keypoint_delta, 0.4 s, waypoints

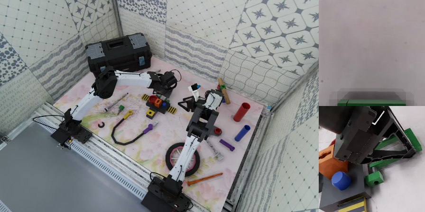R 134 899 614, -85 35 40, 53 46 71, 57. L 44 944 722, 25 86 45, 86 1 -50, 45. Camera 964, 0 84 55, 100 0 0

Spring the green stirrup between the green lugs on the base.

R500500500498498497503502503 L498507500461500522540500476
